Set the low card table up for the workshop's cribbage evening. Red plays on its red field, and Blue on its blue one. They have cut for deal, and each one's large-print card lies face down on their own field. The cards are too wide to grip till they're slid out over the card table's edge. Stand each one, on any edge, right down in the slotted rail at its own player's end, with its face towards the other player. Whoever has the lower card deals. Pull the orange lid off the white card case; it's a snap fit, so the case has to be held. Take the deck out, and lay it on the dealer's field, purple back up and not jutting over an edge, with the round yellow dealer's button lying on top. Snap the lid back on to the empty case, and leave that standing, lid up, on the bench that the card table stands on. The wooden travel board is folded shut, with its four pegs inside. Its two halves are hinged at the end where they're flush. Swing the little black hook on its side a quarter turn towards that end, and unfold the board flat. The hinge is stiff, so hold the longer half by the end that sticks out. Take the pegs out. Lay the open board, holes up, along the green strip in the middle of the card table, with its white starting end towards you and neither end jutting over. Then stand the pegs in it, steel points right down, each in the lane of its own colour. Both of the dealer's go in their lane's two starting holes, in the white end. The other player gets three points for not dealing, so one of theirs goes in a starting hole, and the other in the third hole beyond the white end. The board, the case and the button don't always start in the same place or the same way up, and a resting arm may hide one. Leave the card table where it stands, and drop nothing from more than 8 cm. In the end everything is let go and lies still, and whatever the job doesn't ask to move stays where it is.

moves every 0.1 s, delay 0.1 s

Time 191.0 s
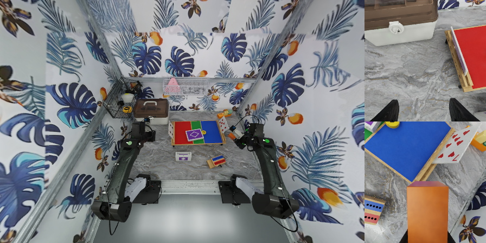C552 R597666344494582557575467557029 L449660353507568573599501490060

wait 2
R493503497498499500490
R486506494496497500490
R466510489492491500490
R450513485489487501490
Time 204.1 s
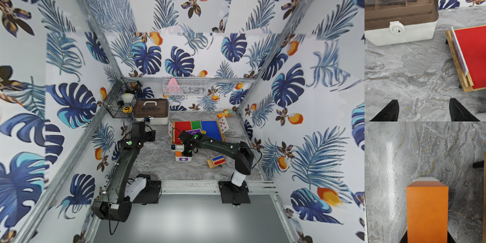C552 R504694329466594501502499600029 L449660353506568573600501490060

R502488499500500498490
R500486500501500500490
R500486500
R500486500
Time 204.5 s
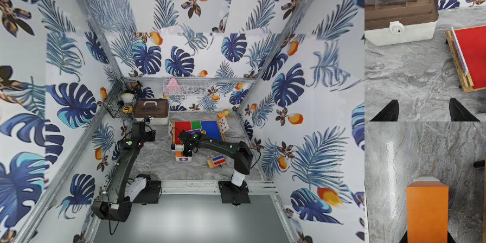C552 R504694329467594500502500600029 L449660353506568573600501490060

R500486500
R500486500
R500487500
R499487502
R496488503502500503490
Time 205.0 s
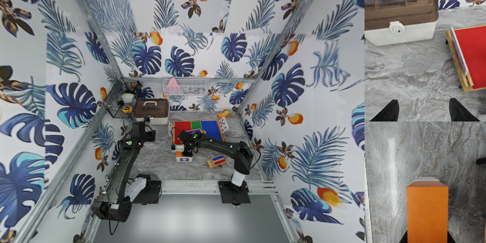C552 R505694328469595499502501600029 L449660353506568573600501490060

R495489504503500503490
R495491504502500503490
R497493503502500503490
R498495502
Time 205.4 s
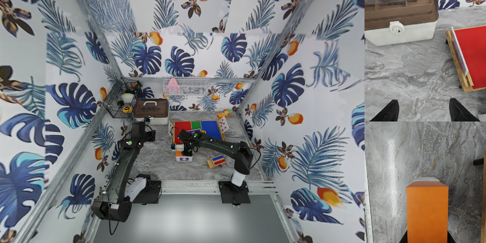C552 R505692329468595500502500600029 L449660353506568573600501490060

R498497501
R498497501
R499497501
R499497501
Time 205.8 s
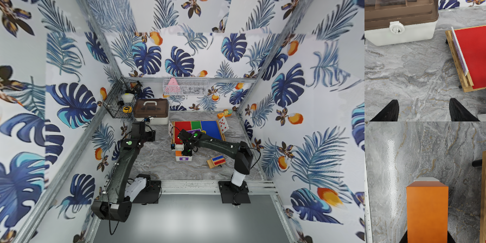C552 R504692329468595501502500600029 L449660353506568573600501490060

R500498500
hold
hold
R501502499
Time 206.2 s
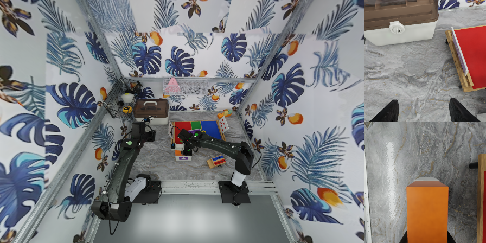C552 R504691329466594502502499600029 L449660353506568573600501490060

R502503499
R502503499
R501502499
hold
hold
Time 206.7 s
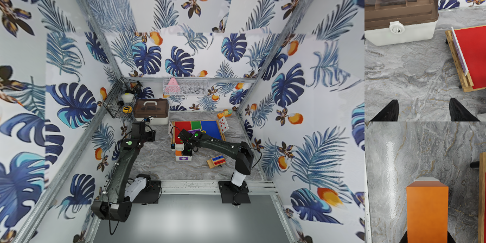C552 R504691329466594501502499600029 L449660353506568573600501490060

hold
R498501501
R497503502501500501490
R497507502
R497512502
R500513501
R501512500499500499490
R500507500
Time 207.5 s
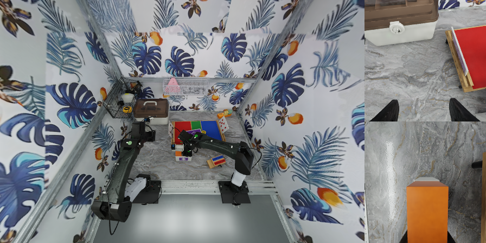C552 R504694329466594502502499600029 L449660353506568573600501490060

R499504501
R499504500499500499534
R500504501499500499534
R500504501499500499527
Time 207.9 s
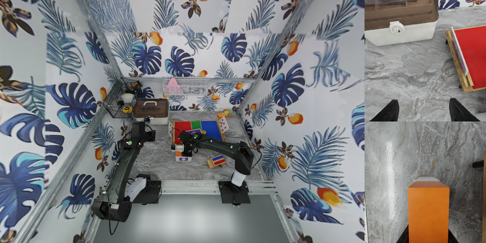C552 R504694329466594502502499600047 L449660353506568573600501490060

R501505500
R501505499
R501505499
R501505499
R501505499
R501505499
R501504499
R501504499
R501503500
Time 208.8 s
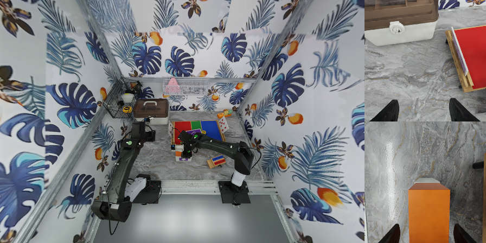C552 R504695329466594501502499600062 L449660353506568573600501490060

hold
hold
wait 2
R506496496499500498500
R512493492497500495500
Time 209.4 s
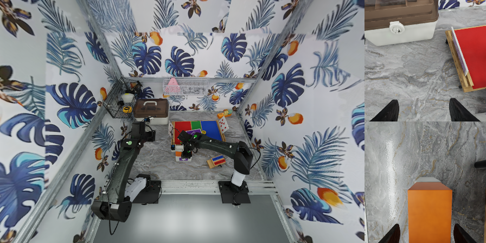C552 R504695329467594501502500600062 L449660353506568573600501490060

R517476491496499494500
R519461491496499494500
R516448497499496498500
R516445502500494500500
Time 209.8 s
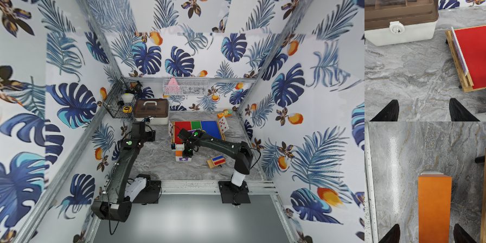C552 R506685328470595498500502600062 L449660353506568573600501490060

R524462519502491501500
R530479534503489502500
R544506547503488499505
R550521554503487498505
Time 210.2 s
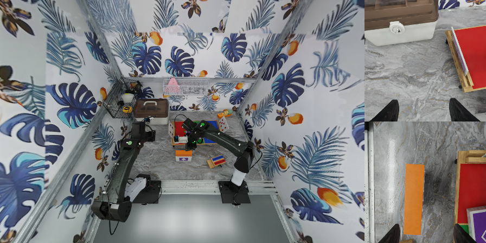C552 R512675337467594500496499600063 L449660353506568573600501490060

R552530556502486496505
R554536554500485495500
R554536552499485494500
R553531551499486495500
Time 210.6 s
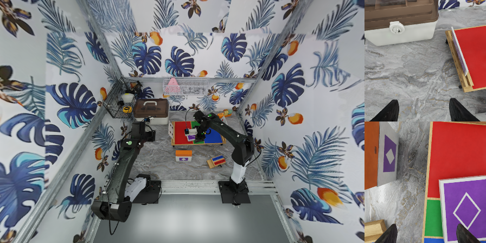C552 R530684358471596498489498599068 L449660353506568573600501490060

R549525549499488497505
R546523546499490497505
R534518534498494498500
R523514523498497499500
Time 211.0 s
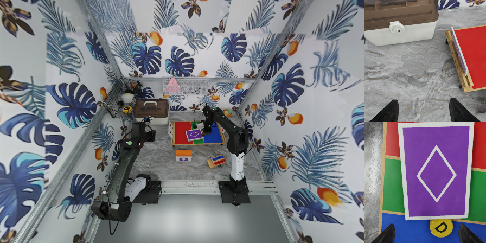C552 R549694380474597498483498599073 L449660353506568573600501490060

R512508507498498499500
R504503498498498499500
R501502494497498499500
R501502494497499499500
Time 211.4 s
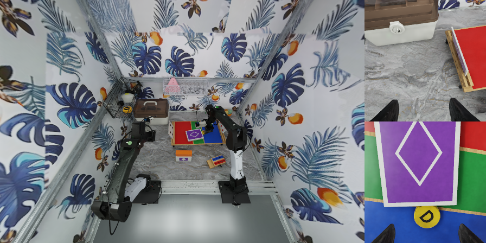C552 R551695383474597498482497598073 L449660353506568573600501490060

R501502494497499499500
R502503493497499499500
R501503494
R501503496
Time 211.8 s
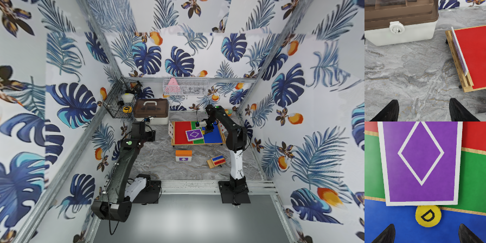C552 R551695382474597497481498598073 L449660353506568573600501490060

R501503497
R500503497
R500502498
R500502499
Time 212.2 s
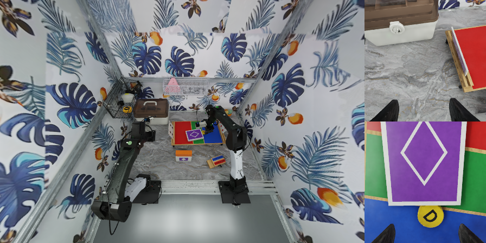C552 R552695382475597496481499598073 L449660353506568573600501490060

R500502499
hold
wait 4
R499502504502500501500
R498505507503500501500
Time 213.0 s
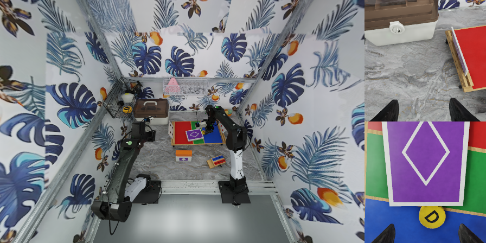C552 R552696381475597495481500598073 L449660353506568573600501490060

R497512508504500501500
R497517509504500501500
R498519505502500501500
R498517504
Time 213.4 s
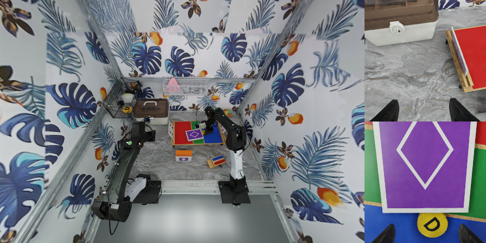C552 R552701381475597495481500598073 L449660353506568573600501490060

R498511503501501501500
R498506502
R493500503502502501500
R489499502501504501500
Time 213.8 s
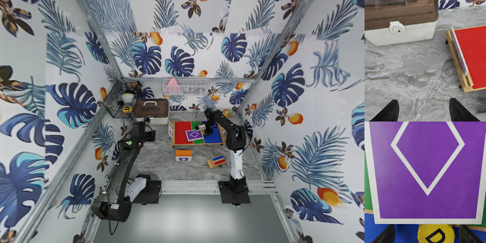C552 R552705381475597495481501598073 L449660353506568573600501490060

R481497500501506501500
R476497498501508501500
R473497497501508501500
R471497496502509501500
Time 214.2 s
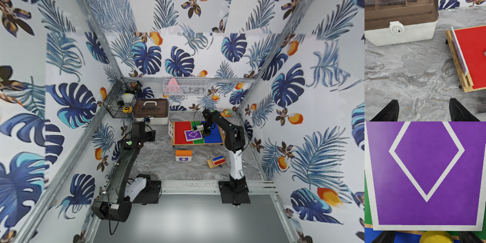C552 R546705380475597495485501599073 L449660353506568573600501490060

R470496494501509501500
R469496493501509501500
R468496492500508502500
R469497493500508502500
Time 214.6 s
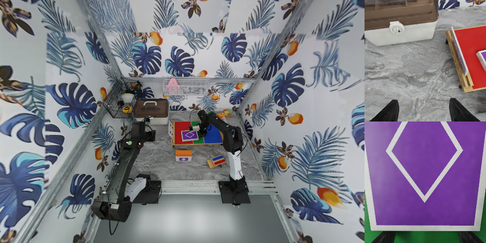C552 R539705378476597497490501600073 L449660353506568573600501490060

R470496495501508502500
R471496497501508502500
R476497499502506502500
R480496502502504502500
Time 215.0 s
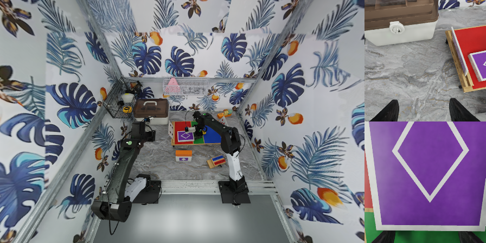C552 R530705374476597497494502600073 L449660353506568573600501490060

R486497505502503502500
R490497506502503502500
R492497506502502502500
R493496506502502502500
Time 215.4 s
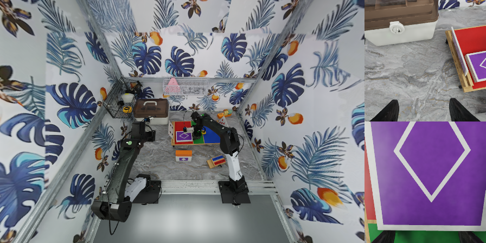C552 R528705373476597497496502600073 L449660353506568573600501490060

R493497506502502502500
R493497506502502502500
R494497506502501502500
R495497505
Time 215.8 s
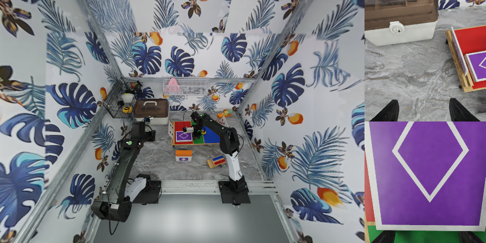C552 R527705374476597498497502600073 L449660353506568573600501490060

R497497504
R498497503
R499497502
R499497502
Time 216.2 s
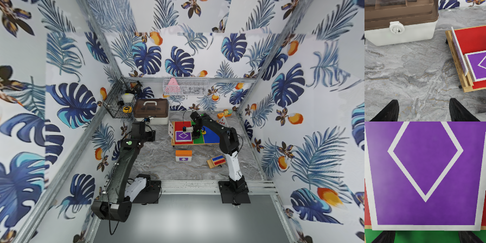C552 R526705375475597499497501600073 L449660353506568573600501490060

R500498501
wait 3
R505497496499499499500
R510495494498499498500
R521484493497500498500
R531473493497501498500
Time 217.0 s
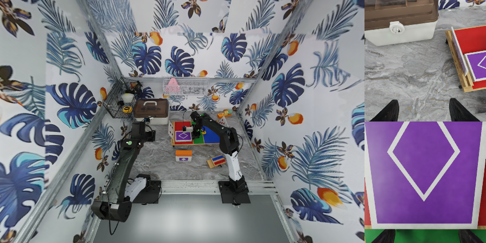C552 R526705374475597498497501600073 L449660353506568573600501490060

R546464503499506499500
R557455514502511500500
R562459521504514500492
R562468522504515500492
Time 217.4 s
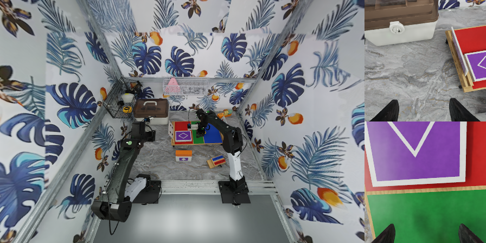C552 R539699378475597499506503600071 L449660353506568573600501490060

R546481511502511499494
R531487503501507499500
R516488497501503499500
R507488494
